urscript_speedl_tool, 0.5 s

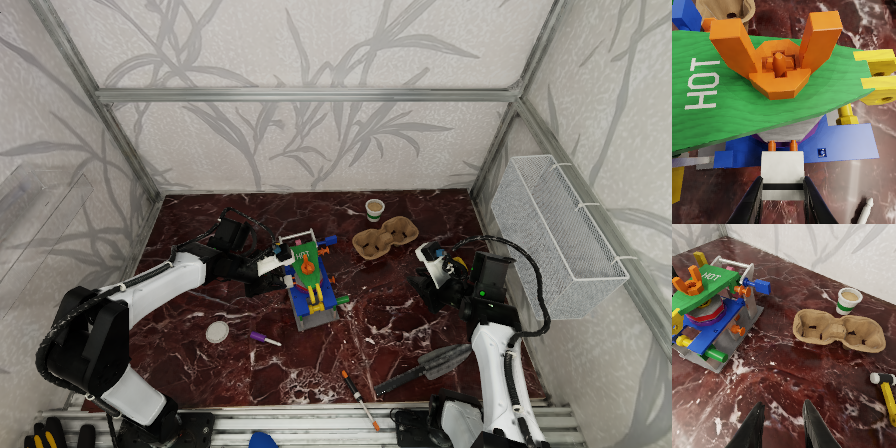R 185 691 405, -55 50 66, 77 -1 64, 30. L -144 769 437, 65 74 16, 25 -1 -97, 29. Camera 892, 0 78 63, 100 0 0

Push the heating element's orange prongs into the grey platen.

speedl(in_tool([-0.001, -0.005, 0.011, 0.11, -0.02, 0.00]), a=5) # right
rq_move(173) # right
speedl(in_tool([0.000, 0.001, 0.002, 0.01, 0.00, -0.01]), a=5) # left
rq_move(255) # left
